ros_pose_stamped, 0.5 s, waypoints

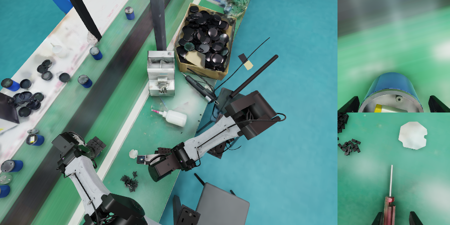R 227 13 27, 47 19 -86, 39 -92 0, 33. L 509 102 19, 26 -6 -96, -23 -97 0, 85. Camera 153 3 778, 15 -28 -95, -90 -43 -2
right_pose: {position: {x: 0.2271, y: 0.0135, z: 0.0270}, orientation: {x: -0.946, y: -0.190, z: -0.257, w: 0.051}}
right_gripper: {position: 0.0326}
left_pose: {position: {x: 0.5092, y: 0.1021, z: 0.0189}, orientation: {x: 0.984, y: -0.117, z: 0.136, w: 0.015}}
left_gripper: {position: 0.0852}

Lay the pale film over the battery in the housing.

right_pose: {position: {x: 0.2267, y: -0.0089, z: 0.0670}, orientation: {x: -0.947, y: -0.190, z: -0.255, w: 0.050}}
right_gripper: {position: 0.0339}
left_pose: {position: {x: 0.5047, y: 0.0999, z: 0.0539}, orientation: {x: 0.984, y: -0.117, z: 0.136, w: 0.013}}
left_gripper: {position: 0.0863}
